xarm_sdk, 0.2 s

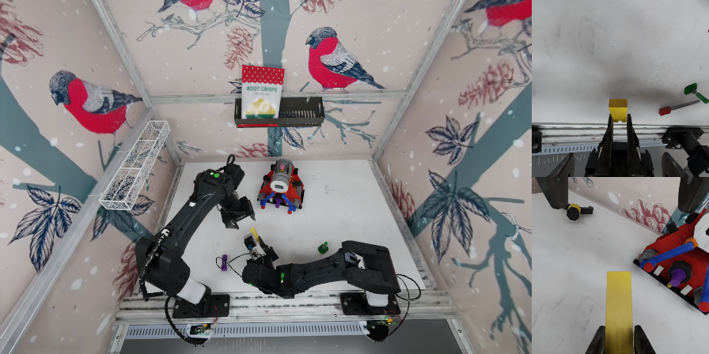R 196 99 133, 92 25 -29, 34 -89 31, 20. L 236 140 215, -7 -32 -94, 33 -90 28, 63. Camera -124 54 897, 64 1 -77, -1 -100 -2
right.set_servo_cartesian([196.3, 99.2, 132.8, 132.6, -64.7, 65.7])
right.set_gripper_position(181)
left.set_servo_cartesian([235.9, 140.5, 215.0, 163.5, 9.8, 17.4])
left.set_gripper_position(575)

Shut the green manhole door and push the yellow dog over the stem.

right.set_servo_cartesian([194.3, 104.1, 148.3, 133.4, -67.9, 64.4])
right.set_gripper_position(71)
left.set_servo_cartesian([233.3, 141.1, 214.6, 164.0, 10.6, 17.5])
left.set_gripper_position(578)
